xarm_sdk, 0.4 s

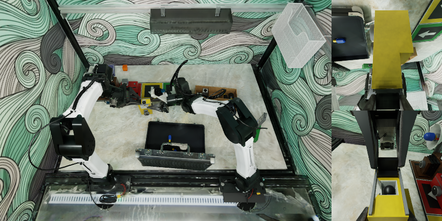R 352 124 151, -4 97 -24, 99 7 12, 34. L 344 180 192, 14 -72 -68, 99 6 14, 25. Camera -136 26 888, 52 2 -85, 1 -100 -2
right.set_servo_cartesian([351.7, 124.1, 150.6, 153.9, -74.5, 119.4])
right.set_gripper_position(321)
left.set_servo_cartesian([343.5, 179.5, 191.6, 168.5, 46.0, 85.2])
left.set_gripper_position(235)

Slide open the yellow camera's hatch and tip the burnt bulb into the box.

right.set_servo_cartesian([351.0, 123.8, 150.2, 153.4, -74.3, 120.0])
right.set_gripper_position(168)
left.set_servo_cartesian([343.4, 181.8, 191.7, 168.6, 45.9, 85.1])
left.set_gripper_position(436)
